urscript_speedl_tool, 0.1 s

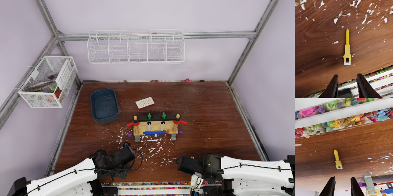R 221 824 232, 2 93 36, -98 -6 19, 23. L -125 817 225, 10 97 24, 93 0 -38, 32. Camera 886, 0 78 63, 100 0 0

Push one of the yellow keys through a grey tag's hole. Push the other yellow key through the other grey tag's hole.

speedl(in_tool([0.000, 0.000, 0.000, 0.00, 0.03, 0.05]), a=5) # right
rq_move(190) # right
speedl(in_tool([0.000, 0.000, 0.000, 0.00, 0.00, 0.00]), a=5) # left
rq_move(159) # left
